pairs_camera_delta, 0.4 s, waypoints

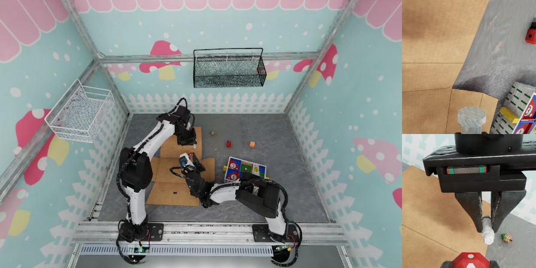R -48 112 836, -16 -75 64, 90 -38 -22, 29. L -38 48 891, 45 45 78, 88 -36 -30, 13. Camera 881, -1 -59 -80

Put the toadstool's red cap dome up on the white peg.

R: position x=+13 y=+9 z=-13 rotation rx=-0.9 ry=+2.3 rz=+0.5 grip=-6 | L: position x=-2 y=+19 z=-10 rotation rx=-4.9 ry=-0.1 rz=+0.9 grip=-7
